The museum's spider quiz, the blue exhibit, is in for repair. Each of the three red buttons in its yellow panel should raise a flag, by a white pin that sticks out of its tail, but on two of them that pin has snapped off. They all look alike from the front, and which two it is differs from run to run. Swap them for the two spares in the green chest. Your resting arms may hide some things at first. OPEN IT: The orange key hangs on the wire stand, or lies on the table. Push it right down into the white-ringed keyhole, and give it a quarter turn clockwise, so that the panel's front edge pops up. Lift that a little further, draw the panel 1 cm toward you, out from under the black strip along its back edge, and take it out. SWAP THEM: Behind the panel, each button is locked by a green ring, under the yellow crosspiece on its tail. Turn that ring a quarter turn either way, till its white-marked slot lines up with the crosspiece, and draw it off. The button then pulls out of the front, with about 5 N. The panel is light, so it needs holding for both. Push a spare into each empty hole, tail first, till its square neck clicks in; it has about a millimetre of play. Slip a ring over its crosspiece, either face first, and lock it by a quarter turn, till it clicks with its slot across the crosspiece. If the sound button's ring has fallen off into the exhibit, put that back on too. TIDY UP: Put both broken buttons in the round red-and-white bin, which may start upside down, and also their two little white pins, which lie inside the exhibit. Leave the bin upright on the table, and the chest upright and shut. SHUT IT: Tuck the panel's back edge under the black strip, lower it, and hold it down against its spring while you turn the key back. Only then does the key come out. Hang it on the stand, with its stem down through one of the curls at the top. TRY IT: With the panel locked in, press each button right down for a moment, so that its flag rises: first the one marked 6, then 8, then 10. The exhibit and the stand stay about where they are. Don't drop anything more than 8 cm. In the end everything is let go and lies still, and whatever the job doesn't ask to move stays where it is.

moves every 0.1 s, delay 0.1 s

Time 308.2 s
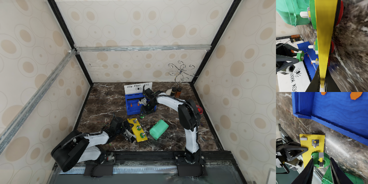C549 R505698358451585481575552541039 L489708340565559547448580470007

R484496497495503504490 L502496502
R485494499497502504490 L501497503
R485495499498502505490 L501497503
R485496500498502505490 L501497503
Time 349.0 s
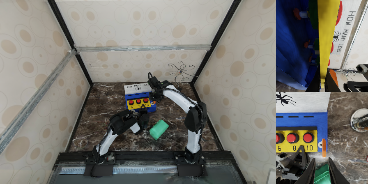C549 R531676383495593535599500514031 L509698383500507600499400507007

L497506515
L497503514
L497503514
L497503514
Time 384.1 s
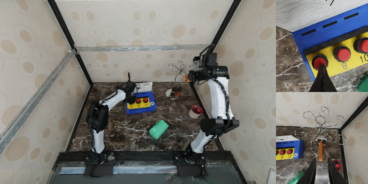C549 R590625394498572570600499504027 L484693390511593536597498477000

R500498499 L497511504501497503500
R500498499 L497511504501498503500
R500498499 L497509504501498503500
R500498499 L496508504501498503500
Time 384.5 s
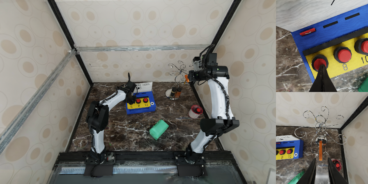C549 R590625394498572569600499504027 L484693390511592537597498478000

R500498499 L496508504500498503500
L496508503500498503500
L497507502500498503500
L497505502
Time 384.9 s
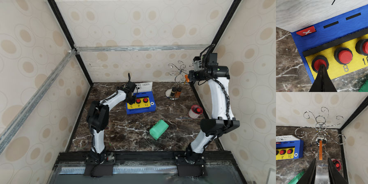C549 R590624393498571570600499504027 L484694390510592537598498478000

L497505501
L497505500
L499505499
L499505499
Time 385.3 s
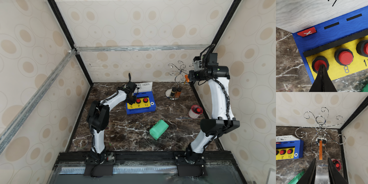C549 R590624393498571570600499504027 L484694391508592539598500479000

L499505499
L499505499
L499505499
L499505499
L499505499
L499505499
L499505499
L501497499
L503489500499500500500
L513482501
L522476502
L533475503
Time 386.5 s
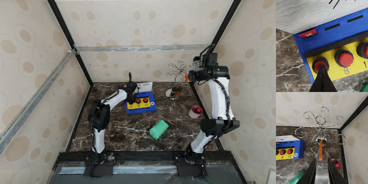C549 R590624393498571570600499504027 L484694392507592538598501480000

L538478501
L528482498
L519485498
L514486500
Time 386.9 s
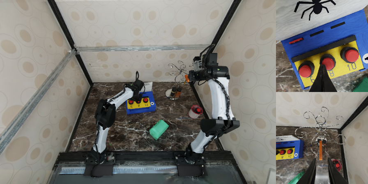C549 R590624393498571570600499504027 L496692393507593537598502478000

L510488502
L507489502502499497500
L505489500
L505489500501501497500
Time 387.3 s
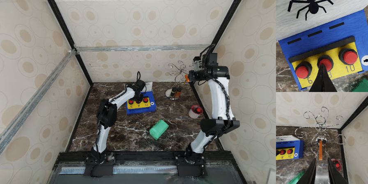C549 R590624393498571570600499504027 L497693393505593536598502480000

L505491500501501497500
L505493500501501497500
L506496500501501497500
L505499500501501497500
L505502500501501497500
